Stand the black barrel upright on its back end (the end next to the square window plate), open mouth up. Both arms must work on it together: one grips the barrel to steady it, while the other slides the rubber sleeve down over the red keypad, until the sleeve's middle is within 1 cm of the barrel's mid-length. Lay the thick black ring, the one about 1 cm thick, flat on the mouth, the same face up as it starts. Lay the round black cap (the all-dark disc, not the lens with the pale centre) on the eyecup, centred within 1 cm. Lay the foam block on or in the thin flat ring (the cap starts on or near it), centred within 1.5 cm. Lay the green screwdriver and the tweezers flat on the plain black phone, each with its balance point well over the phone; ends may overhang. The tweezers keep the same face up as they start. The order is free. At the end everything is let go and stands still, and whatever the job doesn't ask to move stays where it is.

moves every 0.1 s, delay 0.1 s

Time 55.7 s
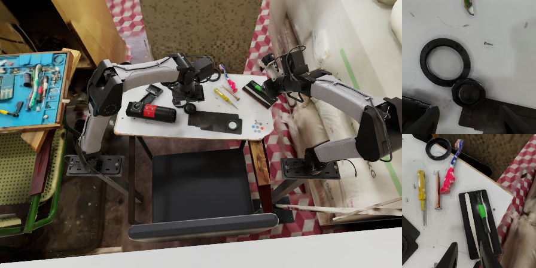C564 R554696399463579549582503557027 L480713389500599514599498514072

R497484505506503503500 L498509494497500503500
R497484505506503503500 L498509494498500503500
R497484505506502503500 L498509494498500503500
R497485505506502503500 L497509494498500503500
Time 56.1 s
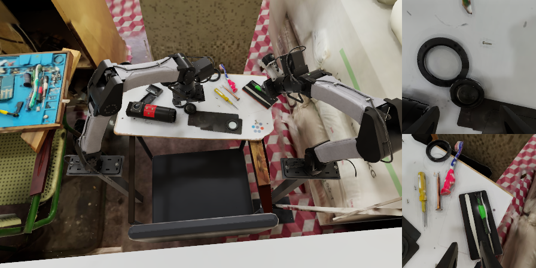C564 R554695399463578550583503556027 L481714389501599513599497515072

R499490504504501502500 L497508494498500503500
R499495503 L497507496498499503500
L496504497
L496502497
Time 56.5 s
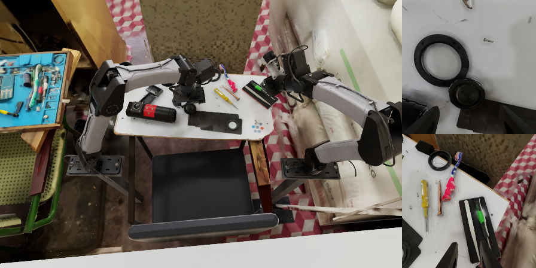C564 R553692400462575554583502555027 L481716388499599512599499515072

L497499498
L497499498
L497499498
L497499498
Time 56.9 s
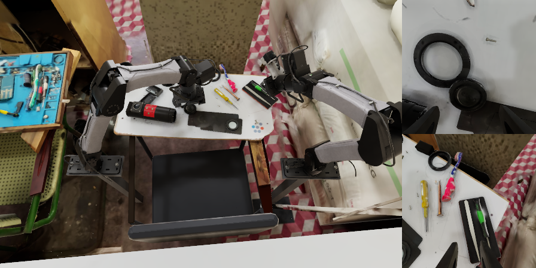C564 R553692400462575554583502555027 L481716388499599512599499515072

L498499499
hold
hold
hold
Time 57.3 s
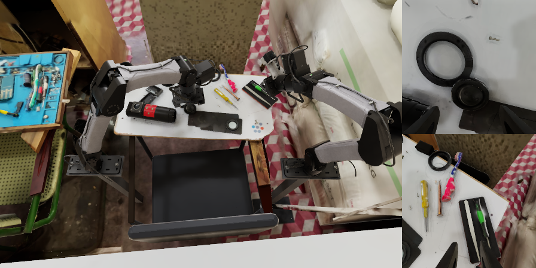C564 R553692400462575554583502555027 L480716388498599511599501515072

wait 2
L501505500
L502511500
L502511500
L503513501
L506514503
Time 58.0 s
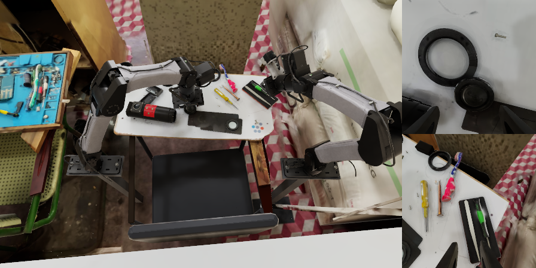C564 R553692400462575554583502555027 L479717387496599510599502515072

L506513503
L507513504
L507513504
L506513504
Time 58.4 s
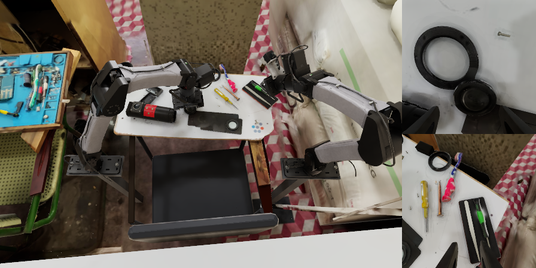C564 R553692400462575554583502555027 L479720387496599510599502515072

L506512504
L506511504
L506510504
L506511503
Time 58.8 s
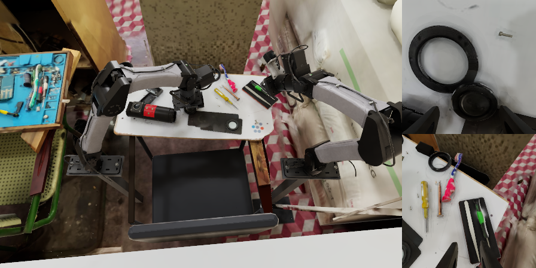C564 R553692400462575554583502555027 L479721387496599510599502515072

L505511503
L506511503
L505511504
L506509504
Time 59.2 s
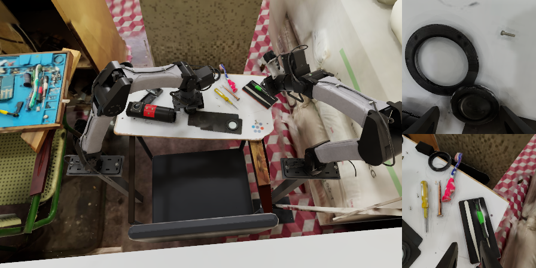C564 R553692400462575554583502555027 L479723387496599510599502515072

L505508503
L505507503
L505507503
L505506503
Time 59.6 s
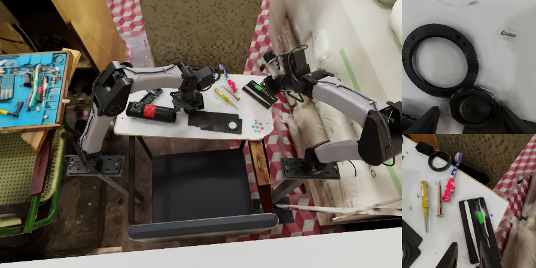C564 R553692400462575554583502555027 L479723387496599510599502515072

L504505503
L503504502
L502504502
L502504501
L501501501501500500460
